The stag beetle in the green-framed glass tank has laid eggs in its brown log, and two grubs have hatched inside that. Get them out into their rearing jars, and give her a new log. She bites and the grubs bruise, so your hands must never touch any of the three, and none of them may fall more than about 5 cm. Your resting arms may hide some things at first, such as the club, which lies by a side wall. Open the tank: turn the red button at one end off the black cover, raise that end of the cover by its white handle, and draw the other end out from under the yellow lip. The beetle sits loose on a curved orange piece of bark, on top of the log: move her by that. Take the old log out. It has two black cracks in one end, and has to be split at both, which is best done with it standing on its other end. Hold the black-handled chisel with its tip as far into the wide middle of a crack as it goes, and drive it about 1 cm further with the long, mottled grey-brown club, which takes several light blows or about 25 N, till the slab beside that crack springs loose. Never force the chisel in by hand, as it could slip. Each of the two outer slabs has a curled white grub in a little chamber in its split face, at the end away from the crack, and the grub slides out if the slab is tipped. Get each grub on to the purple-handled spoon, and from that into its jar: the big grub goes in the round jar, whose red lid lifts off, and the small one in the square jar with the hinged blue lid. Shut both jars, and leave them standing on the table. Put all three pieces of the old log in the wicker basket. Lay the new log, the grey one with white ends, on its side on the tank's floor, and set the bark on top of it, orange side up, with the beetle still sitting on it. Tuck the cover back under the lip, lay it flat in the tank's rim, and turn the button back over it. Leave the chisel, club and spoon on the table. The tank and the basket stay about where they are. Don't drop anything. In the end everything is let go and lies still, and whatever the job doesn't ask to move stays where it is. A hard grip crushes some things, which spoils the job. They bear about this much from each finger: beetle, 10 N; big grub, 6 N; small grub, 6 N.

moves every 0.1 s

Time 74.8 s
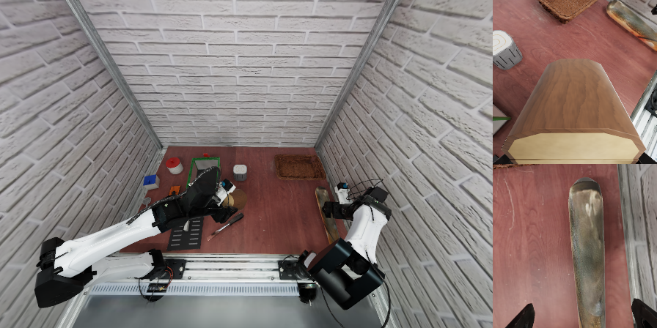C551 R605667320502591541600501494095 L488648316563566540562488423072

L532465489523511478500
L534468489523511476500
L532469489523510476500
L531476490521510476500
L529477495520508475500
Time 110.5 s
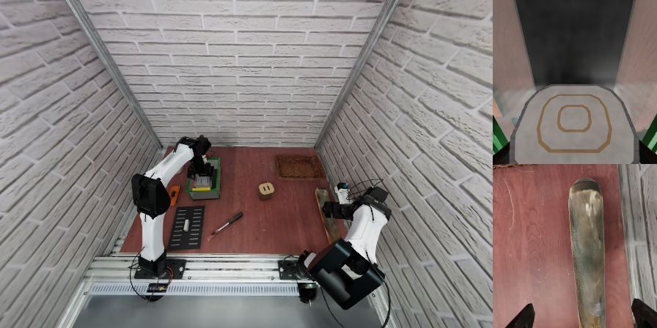C551 R605667320502591541600501494095 L444674363500600498600500506084

L501532500493500500500
L500528499493500500500
L500526499493500500500
L500523497493500500500
L500522497493501500500
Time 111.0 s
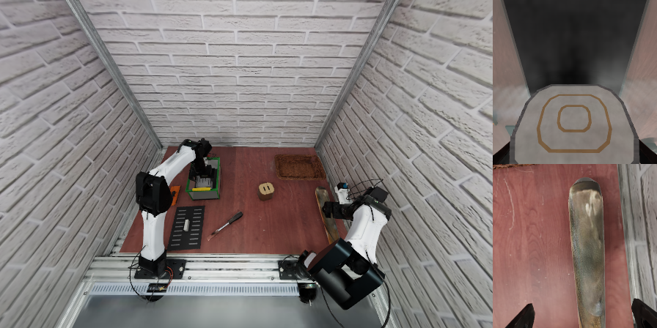C551 R605667320502591541600501494095 L444679364500600495600500507084

L500520496493501500500
L499520495493501500500
L499520495493501500500
L499521495492501500500
L499521495492501501500
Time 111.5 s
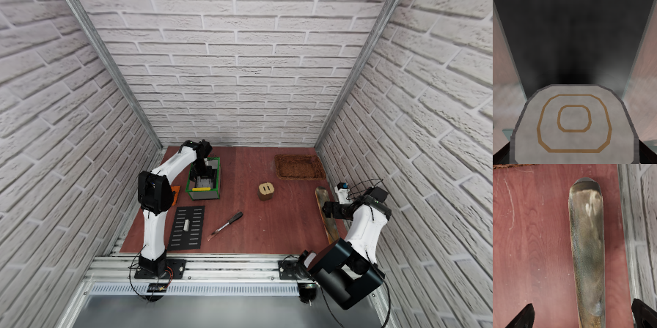C551 R605667320502591541600501494095 L444683364501600492600500507084

L499519495492500501500
L499514495494500500500
L499509496495500500500
L499508496496500500500
L500507496496501500500
L500508496496501500500
L500508496496501500500
L500507496496501500500
L500508495496501500500
L500508495495501500500
L500508495495500500500
L500507495495500500500
L499507495495500500500
L499510495496500501500
L499513495496500501500
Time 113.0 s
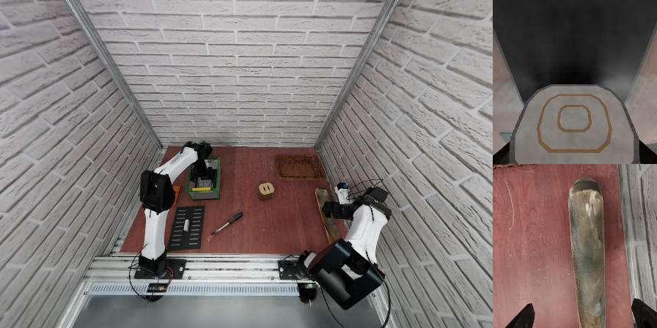C551 R605667320502591541600501494095 L444685364501599490600500507084

L499513495495500501500
L499512495495501500500
L499510495495501500500
L499510495495500501500
L499510495495500501500
L499510495495500501500
L499511495495500501500
L499510495495500501500
L499511495495500501500
L499510495495500500500
L499510494495501500500
L499510494495501501500
L499511495495500501500
L499512494495500501500
L499513494495500501500
L499514493495500501500
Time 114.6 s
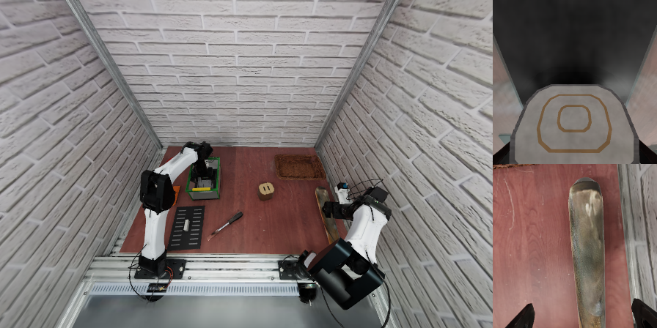C551 R605667320502591541600501494095 L444686364501600490600500506084

L499516492495500501500
L499516492495501501500
L500514493495501500500
L500513493495500500500
L500513493495500500500
L499513493496500501500
L499513494496500501500
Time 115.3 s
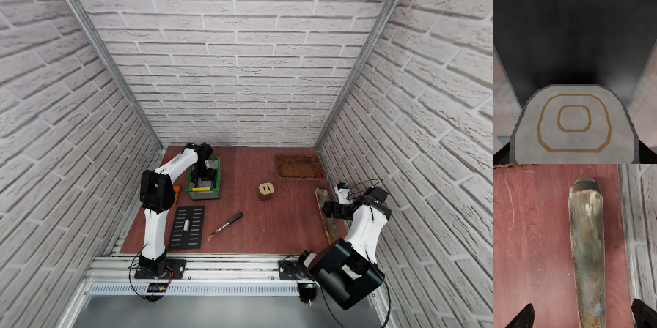C551 R605667320502591541600501494095 L444687364501599490600500506084

L499513493495500501500
L500513493495501501500
L500513493495501500500
L499513493495501500500
L500513493495500501500
L499513493495500501500
L499513493495500501500
L499513493495501501500
L499513493495501501500
L500506497498500500514
L500500500500500500511
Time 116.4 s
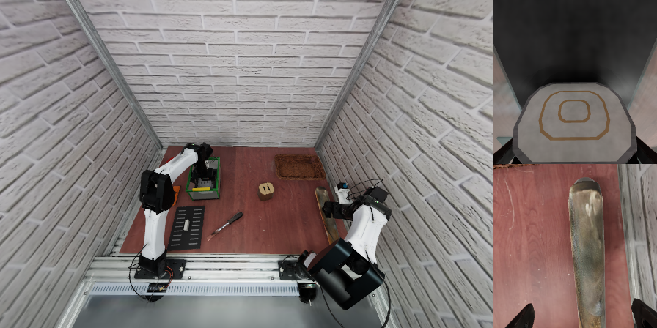C551 R605667320502591541600501494095 L444687364501600490600500506089

L500500499500500500508
hold
L500485498501500500500
L500470498503501501500
L500454498506501501500
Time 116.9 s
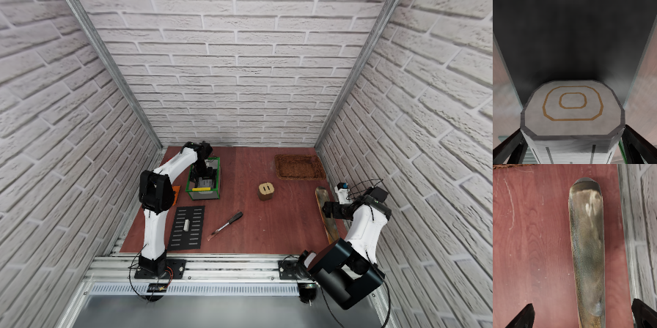C551 R605667320502591541600501494095 L445683365502600493600499506093

L499443497509501502500
L496436495513500503500
L496434493515500504500
L483452495512500504500
L469470500509500503500
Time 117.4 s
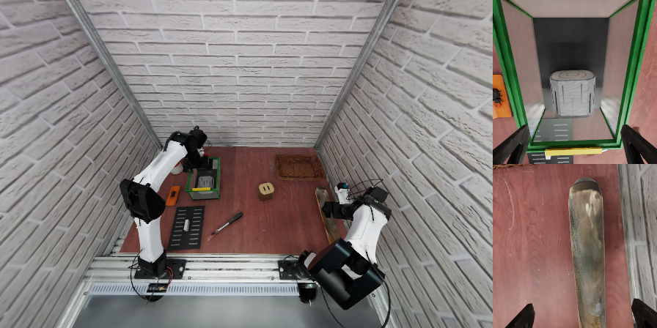C551 R605667320502591541600501494095 L443658366503599514600497505093

L461487502505501503500
L454501503501501504500
L454506503501503503500
L456506502502504503500
L470504502502504502500
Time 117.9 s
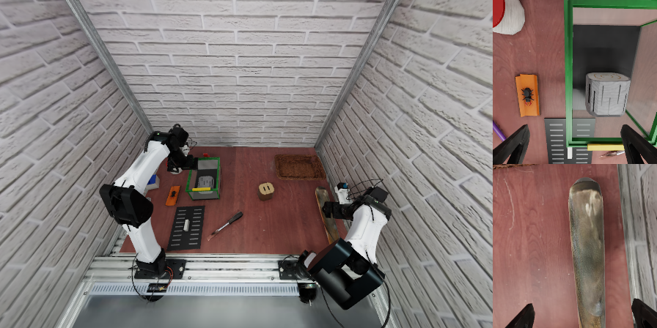C551 R605667320502591541600501494095 L425657365500599517600499508093

L472501501503505501500
L470501499503505501500
L463504495503505500500
L471503497502504500500
L473509497503504500500
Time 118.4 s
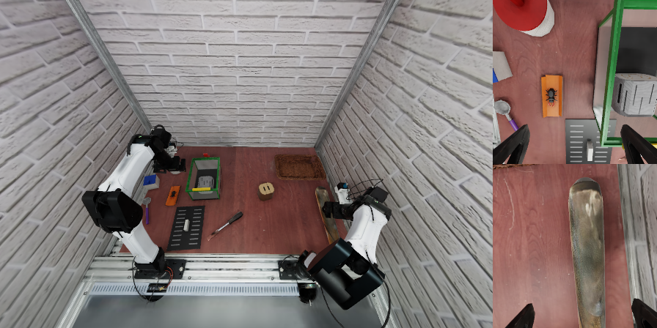C551 R605667320502591541600501494095 L410656363499598520600500508093

L475516496503505500500
L472522492503505500500
L473529495504504500500
L479534500505504501500
L487536503505505500500
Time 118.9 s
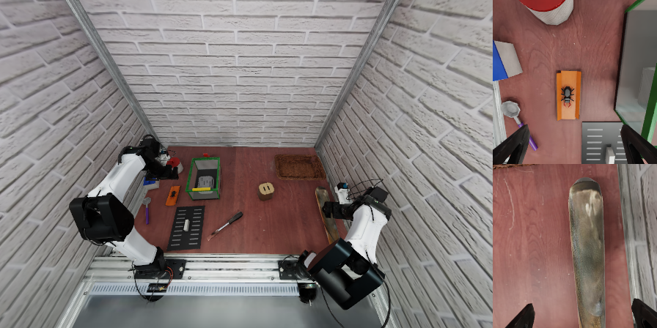C551 R605667320502591541600501494095 L400667357499598521600500506093

L492528507504505500500
L493523508505503500500
L495519508505503500500
L497521505504502500500
L497518504503502500500
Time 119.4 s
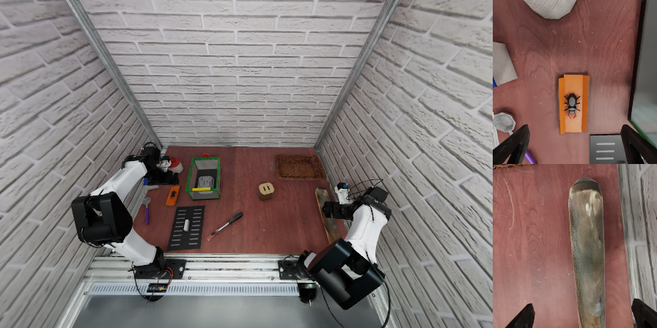C551 R605667320502591541600501494095 L398676357499597523600501503093

L498515505503502500500
L498510505503502499500
L499509504
L500510503
L501512502
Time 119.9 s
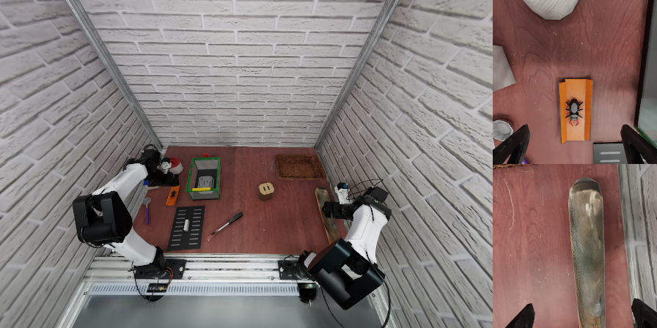C551 R605667320502591541600501494095 L397679358499597525600501503093

L501513502
L501512502
L501509502
L501508501
L501507501
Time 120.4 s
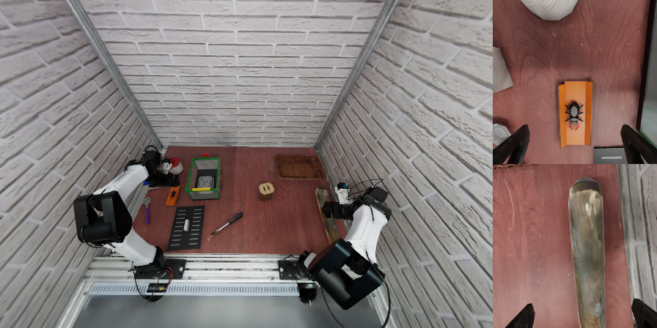C551 R605667320502591541600501494095 L397681358499597526600501503093

L501507500
L501507500
L501507500
L501507500
L501507500
L501506499
L501505499
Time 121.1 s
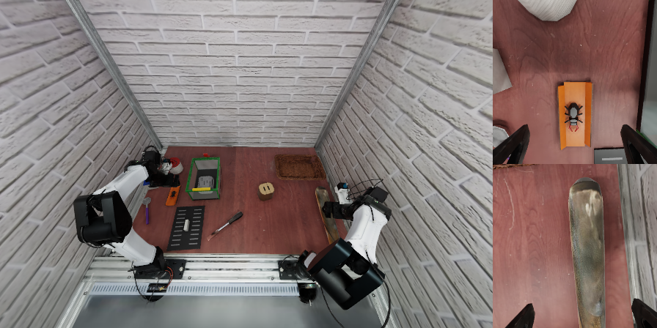C551 R605667320502591541600501494095 L397681358500596526600500502093

L501505499
L500505499
L500505499
L501504500
L501504500
L501504500
L501504500
L501504500
L501504500
L500504500
L500504500
L501502500
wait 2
L500510504499500500494
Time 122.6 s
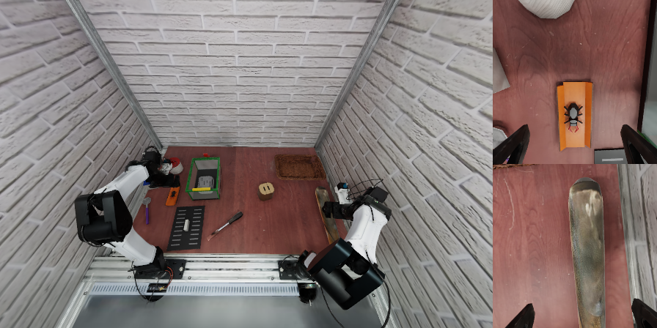C551 R605667320502591541600501494095 L397682358500597526600500502093

L500518509499499500494
L500525510
L499526509
L499517506
L499514505
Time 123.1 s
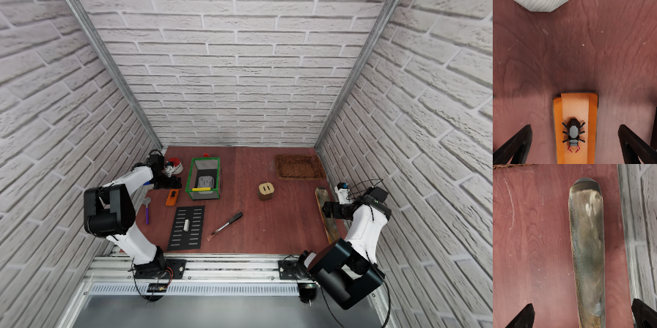C551 R605667320502591541600501494095 L397691360500597524600499502088

L500513504
L500515503
L500512501
L500510502
L500508502
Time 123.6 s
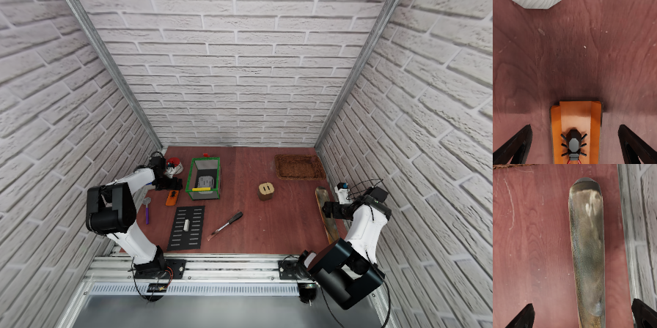C551 R605667320502591541600501494095 L397695361500597525600500502088

L500509501
L499511499
L500512499
L500510500
L500507500
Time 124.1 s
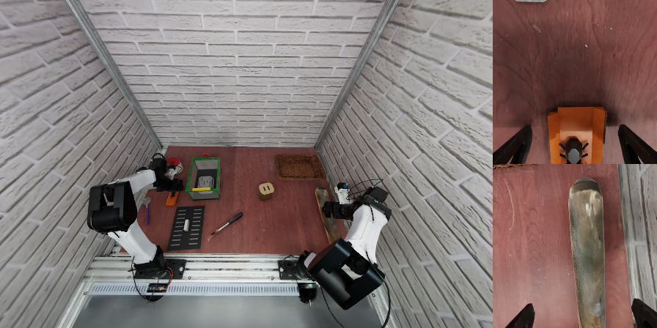C551 R605667320502591541600501494095 L397698361500597525600500502088

L500504500
L500503500
L501503499
L500503499
L500503498
L500503498
L501503498
L501503498
L500503498
L500503498
L500503499
L501503498
L501504498
L501505498
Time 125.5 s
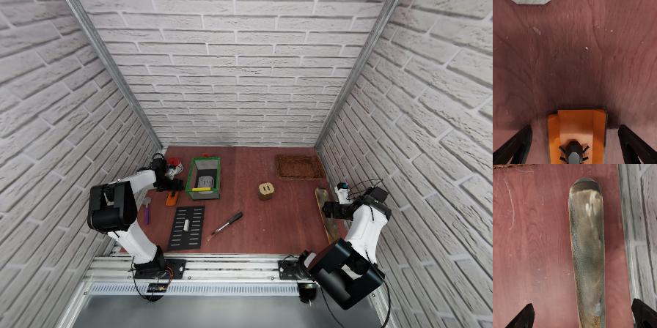C551 R605667320502591541600501494095 L397698361500597526600500502088

L501505497
L501505497
L500505498
L500504498
L500503499
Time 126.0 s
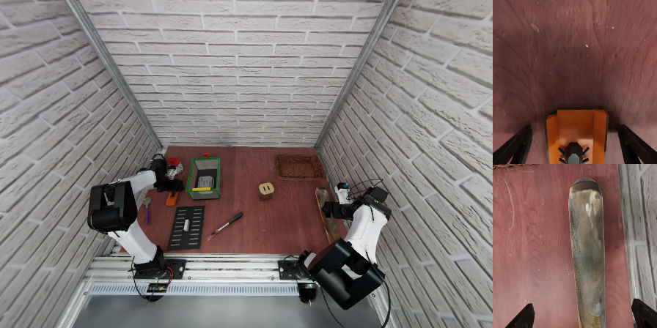C551 R605667320502591541600501494095 L397699361500597526600500502088

L501503498
L500503498
L500503498
L500503498
L501503498
L501503498
L500502498
L499502499
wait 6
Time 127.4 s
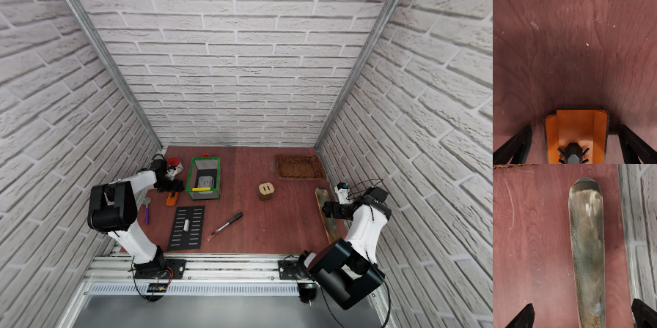C551 R605667320502591541600501494095 L397699361500597525600499502088

hold
L500501499500500500495
L500501499500500500495
L501501499500500500490
L501501499499500500490
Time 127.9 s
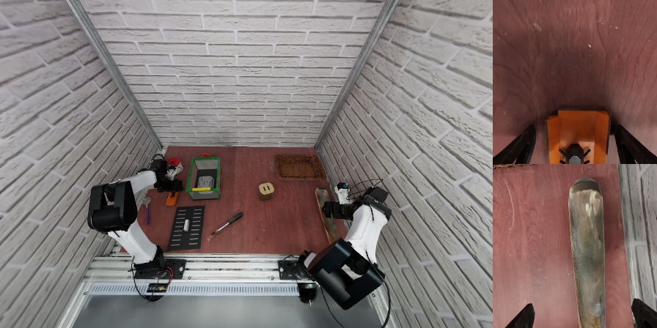C551 R605667320502591541600501494095 L396700361499597526600500503078

L501501498499500500490
L501501498499501500490
L501501498499501500490
L501501498499501500490
L501501498499501500490
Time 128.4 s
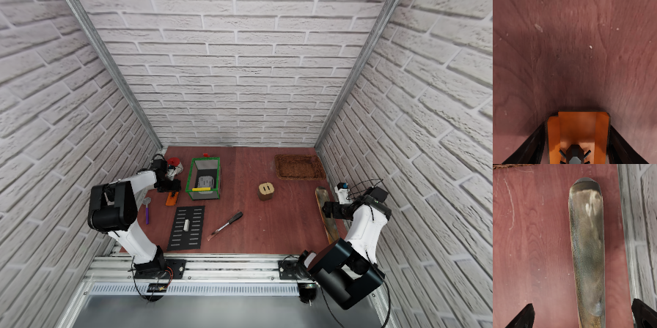C551 R605667320502591541600501494095 L396700361499597526600500503059

L501501498499501500490
L502501497499501500490
L501501497499501500490
L501501497499501500495
L501501497499501500495
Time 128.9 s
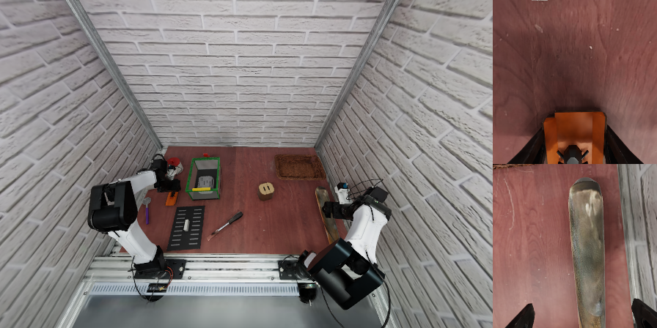C551 R605667320502591541600501494095 L396700361499597526600500503055

L501501497499500499495
L501501497499500499505
L502495497
L502489497
L501475497
L501460499
L501446501
L500435505504501500500
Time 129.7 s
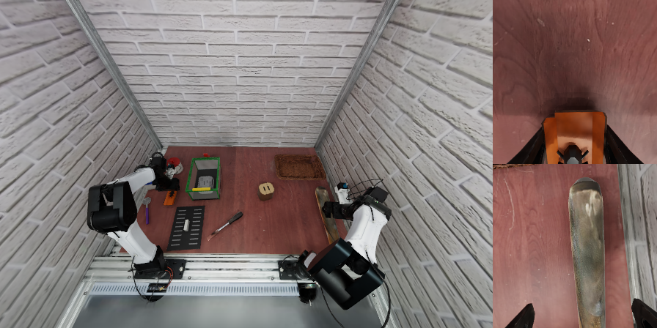C551 R605667320502591541600501494095 L397696360500598521600500503055

L501430504504501500500
L501432500503501500500
L502436497
L503438494
L504437494
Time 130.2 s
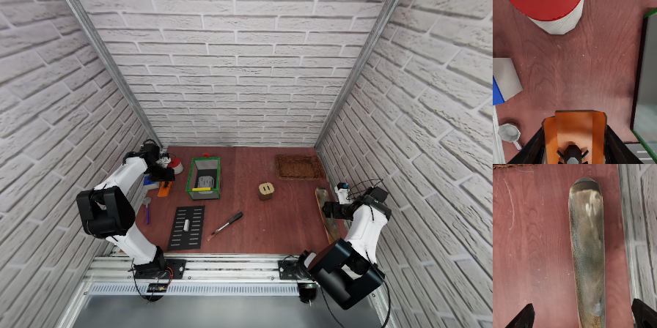C551 R605667320502591541600501494095 L396676363499597523600500503055

L506436494
L518444497
L529453498501500500500
L539470501
L542483503
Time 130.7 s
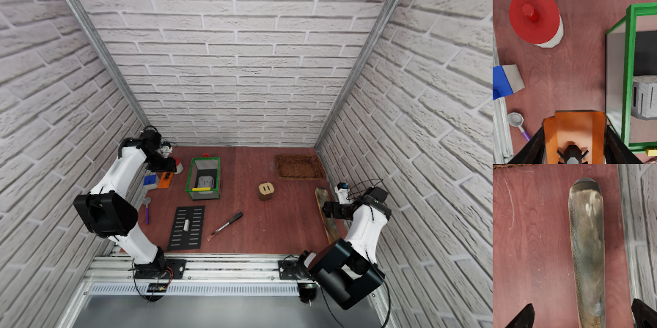C551 R605667320502591541600501494095 L406657365501597526600499500055

L526493503499496500500
L525496505499495501500
L527493509501494501500
L520489509503495501500
L527489510503496501500
